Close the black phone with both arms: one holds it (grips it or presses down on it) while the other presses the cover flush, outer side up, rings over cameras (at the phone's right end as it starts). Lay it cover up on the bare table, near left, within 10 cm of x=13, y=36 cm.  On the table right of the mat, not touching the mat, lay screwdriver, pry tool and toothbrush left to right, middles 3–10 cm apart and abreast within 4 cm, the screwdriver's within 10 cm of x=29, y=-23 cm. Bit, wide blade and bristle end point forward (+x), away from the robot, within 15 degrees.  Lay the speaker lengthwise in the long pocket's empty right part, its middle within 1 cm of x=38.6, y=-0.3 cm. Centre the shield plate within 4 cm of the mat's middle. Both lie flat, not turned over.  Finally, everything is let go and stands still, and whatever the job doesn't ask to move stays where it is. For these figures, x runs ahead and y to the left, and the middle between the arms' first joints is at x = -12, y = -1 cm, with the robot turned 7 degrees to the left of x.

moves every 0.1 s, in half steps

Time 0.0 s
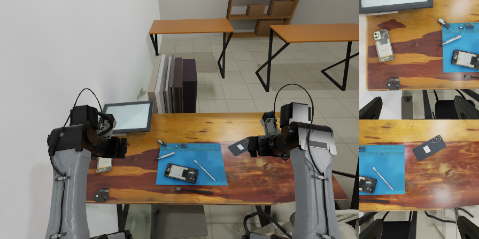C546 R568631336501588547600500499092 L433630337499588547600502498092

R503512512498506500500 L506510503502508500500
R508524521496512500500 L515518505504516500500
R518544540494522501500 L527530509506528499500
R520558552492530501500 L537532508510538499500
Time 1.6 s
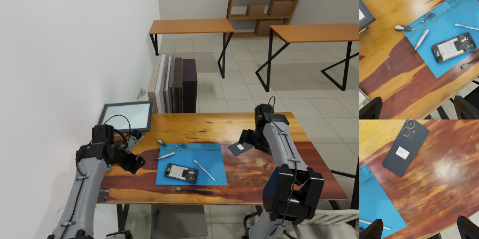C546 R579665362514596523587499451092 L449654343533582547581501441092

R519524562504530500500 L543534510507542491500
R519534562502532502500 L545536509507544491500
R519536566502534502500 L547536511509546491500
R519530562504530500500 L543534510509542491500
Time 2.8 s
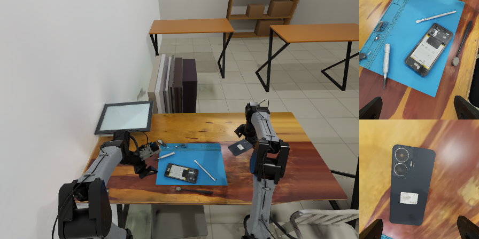C546 R586690388514599509558499419092 L465677346563575520535496406092

R525538552502530504500 L556542518512556483500
R522534540504526502500 L555534526516558480500
R513522525504518502500 L555528530518558480500
R508510517504512502500 L551524529518554480500
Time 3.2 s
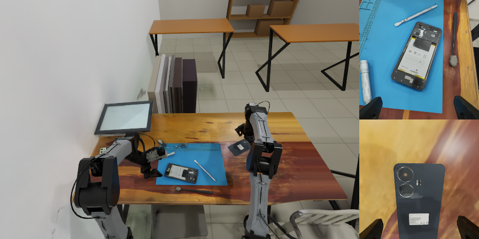C546 R589696393514599507549499413092 L472687348571571501508493401092

R505504510502506500500 L541514524516542482500
R505502508 L535508523516536484500
R505502506 L531504523514530484500
R505500506 L531506523512528485500
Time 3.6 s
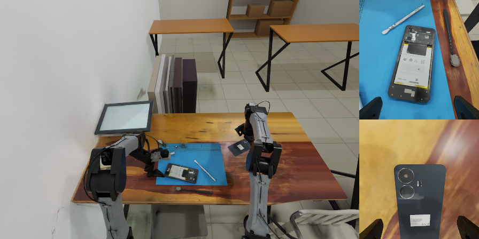C546 R589696393514599507548499412092 L477692349573568489490495401092

R505500506 L526506519511522487500
R505500506 L522502520511520489500
R504502504 L520498518509516489500
R502502502 L520500518507516489500
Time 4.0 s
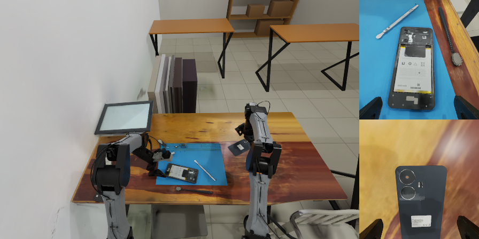C546 R590696394514599507547500412092 L479694350573566483480496402092

L518502516507510489500
L514506515507508491500
L512500515507504491500
L510498515507502491500
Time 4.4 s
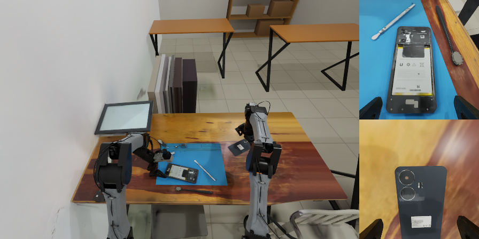C546 R590697394514599507547500412092 L479696350573565481477497403092

L510494515505502491500
L511494513505502491500
L510494515505502491500
L510494515505500493500
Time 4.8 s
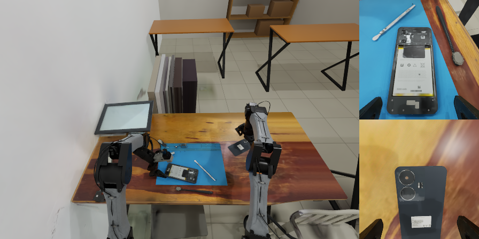C546 R590697394514599507547500412092 L480696350574565481477497403092

L509494513505500493500
L507494509
L505496506
L500498504
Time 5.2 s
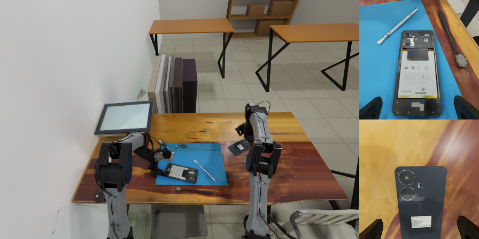C546 R590697394514599507547500412092 L481695352576563482477500403092

hold
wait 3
R500500498500502500500 L496508500500502502500
R499502494 L494514503
R499508490 L494518503
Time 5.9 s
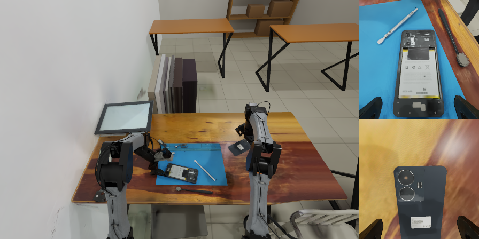C546 R590698393514599506546499411092 L481696352576563481476500403092

R497510490500502500500 L494520501
R499502494 L496522500
R500492500508502499500 L496526498
R500484502508502499500 L495526494
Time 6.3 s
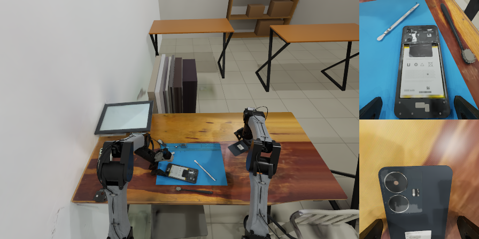C546 R589704392513599504546497411092 L481699353576563482476502403092

R500486500506502499500 L495524490
R500490500506502499500 L495522488
R500494498 L495520486494502503500
R500500496 L494522485494502503500
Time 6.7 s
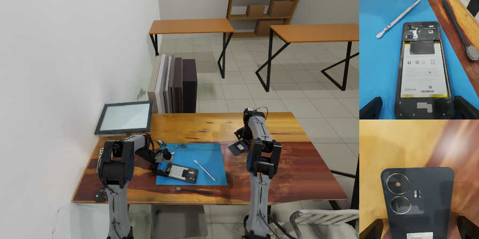C546 R589705393514599506546499411092 L481701354576563482475502403092

R500500496 L495518486
R499504494 L495512488
R499506494 L495510486
R499506492 L495510486
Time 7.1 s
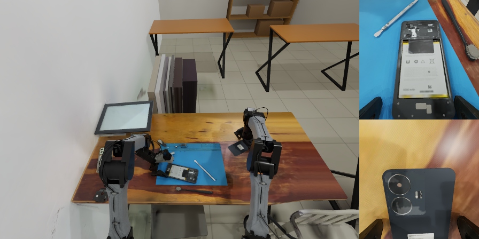C546 R590705393514599507545500411092 L481702354576563482475502403092

R499506492 L495510486
R499506492 L495510486
R499506492 L495510486
R499506492 L497508488
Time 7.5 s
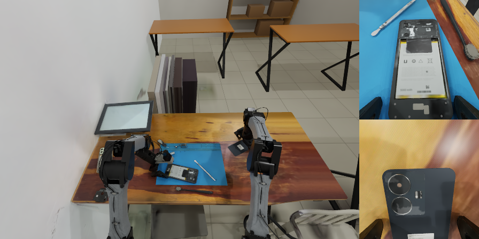C546 R590705393514599507545500411092 L481702353575563481475501403092

R497506492 L497506492
R497506492 L498502496
R497506492
R499506492
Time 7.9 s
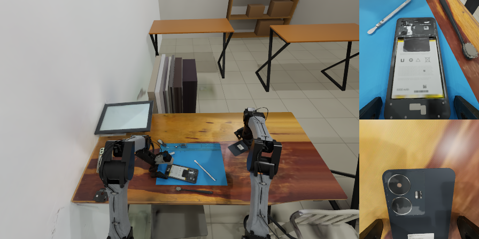C546 R590705393514599507545500411092 L480703352575563480475500403092

R499506492
R497506492498500500460 L500498500500500500460
R497506492498500500460 L500498500500500500460
R497506492498500500460 L500500502500500500460
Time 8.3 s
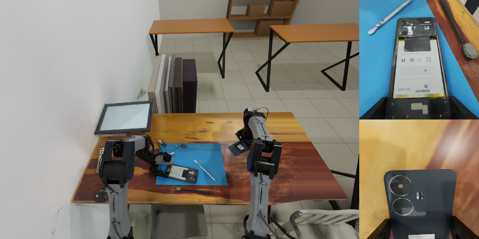C546 R590705393514599507545500411073 L480703352575563480475500403077

R497506492498500500460 L500500502500500500460
R497506492498500502460 L500500502500500500460
R498480500502500500490 L501480514504500500490
R501452510506500499490 L501460526510500499490
R501430510508500499490 L502462518508492499490
